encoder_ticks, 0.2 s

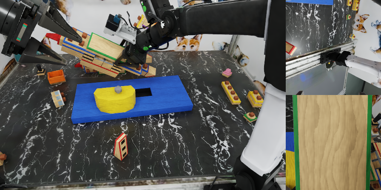R joints 29 98 80 -22 -28 -45, 372 9 206, 32 75 -58, 93 -15 32, 64. L joints -29 69 90 -74 36 -50, 173 92 335, 14 -76 -64, 8 -63 77, 56. Camera -158 -35 505, 74 -4 -67, -6 -100 0
2382,3160,2956,1793,1728,1535,64,1722,2829,3074,1204,2460,1477,56

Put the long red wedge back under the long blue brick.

2373,3117,2984,1758,1739,1588,24,1735,2879,3058,1187,2503,1458,57
